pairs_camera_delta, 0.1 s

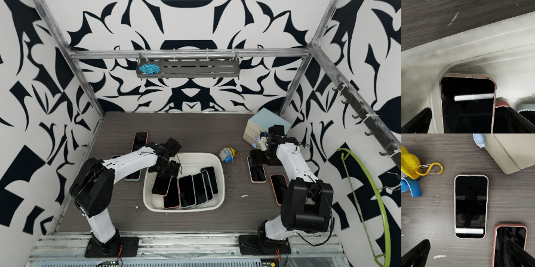R 285 131 886, -4 39 92, 100 -1 4, 90. L -172 181 921, -10 42 90, 98 19 2, 90. Camera 885, 0 -63 -78

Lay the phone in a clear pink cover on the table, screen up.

R: rotation rx=+0.1 ry=+0.0 rz=+0.0 grip=+1 | L: position x=-2 y=-4 z=+5 rotation rx=+3.4 ry=+0.3 rz=+0.4
